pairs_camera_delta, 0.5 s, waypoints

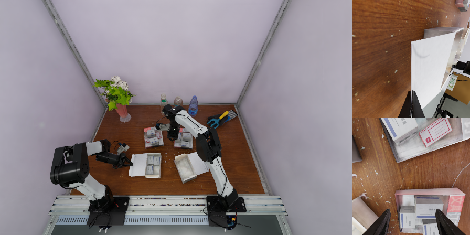R -23 120 928, -12 61 78, 14 -77 62, 64. L -277 285 856, 77 42 49, 64 -50 -58, 1. Camera 889, 0 -64 -77

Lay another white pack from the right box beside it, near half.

R: position x=+24 y=-12 z=+21 rotation rx=+0.5 ry=+1.5 rz=-1.2 | L: position x=-1 y=+1 z=+0 rotation rx=+0.0 ry=+0.1 rz=+0.2 grip=-1
